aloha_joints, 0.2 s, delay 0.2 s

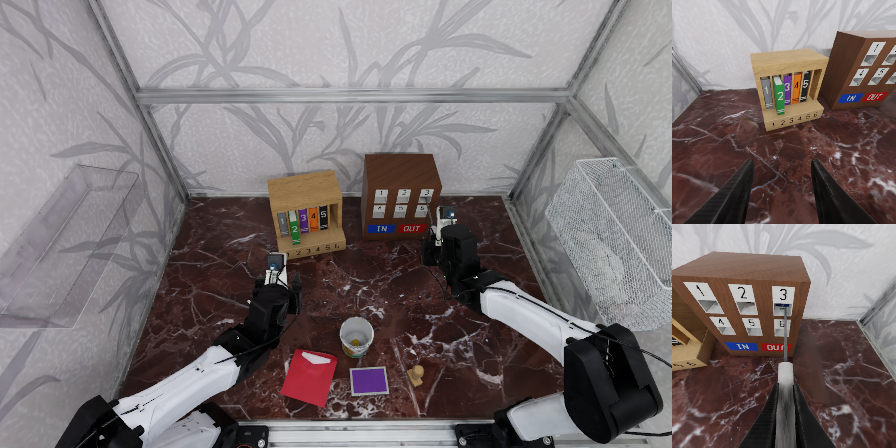R joints 21 84 50 6 19 7, 426 -201 183, 90 -1 -44, 1 -100 4, 16. L joints -35 62 27 12 -29 -12, 318 178 172, 94 -8 -35, -8 -100 0, 57. Camera -119 59 889, 64 0 -77, -1 -100 0
[-0.612, 1.075, 0.463, 0.205, -0.505, -0.203, 0.60, 0.370, 1.466, 0.870, 0.103, 0.332, 0.126, 0.17]

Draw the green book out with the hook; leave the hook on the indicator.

[-0.612, 1.075, 0.463, 0.205, -0.505, -0.203, 0.61, 0.356, 1.523, 0.902, 0.131, 0.316, 0.117, 0.00]
